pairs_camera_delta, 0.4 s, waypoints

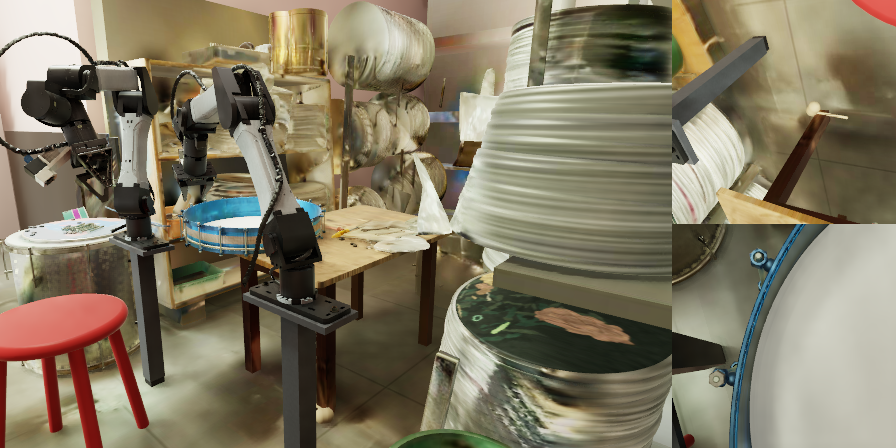R -389 -76 1154, -24 74 62, 85 -15 51, 43. L -476 -71 872, 41 91 -2, -52 25 82, 92. Camera 325, 0 -98 -22

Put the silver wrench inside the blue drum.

R: position x=+170 y=-27 z=+1 rotation rx=-4.2 ry=+34.5 rz=+11.1 grip=+1 | L: grip=+1
